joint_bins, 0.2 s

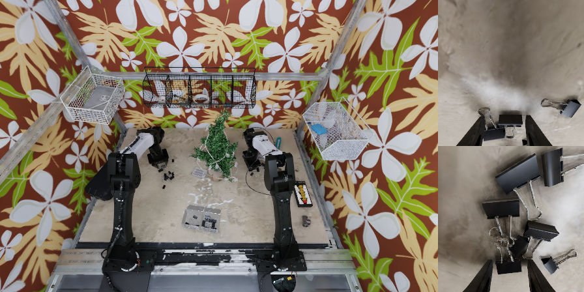R joints 10 136 113 -66 0 84, 454 -225 14, -1 1 -100, -96 -26 1, 38. L joints -4 138 117 -69 0 -28, 463 267 17, -2 0 -100, 38 -93 -1, 40. Camera -116 -51 891, 64 0 -77, 0 -100 0

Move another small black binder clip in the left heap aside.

128 128 128 128 128 128 103 129 127 127 128 128 128 107
